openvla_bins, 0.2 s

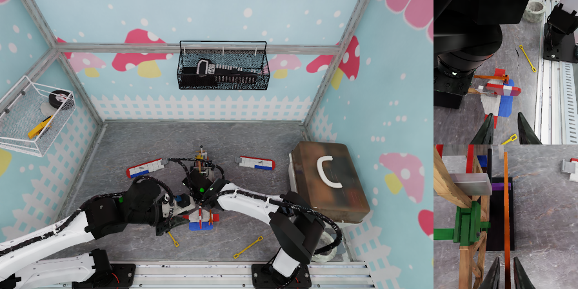R -31 174 867, -4 3 100, 100 -4 4, 17. L -99 229 685, 74 28 62, 22 76 -61, 27. Camera 883, 1 -63 -78

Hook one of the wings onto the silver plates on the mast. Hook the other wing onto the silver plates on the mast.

128 128 128 128 128 128 45 111 124 132 128 126 129 82
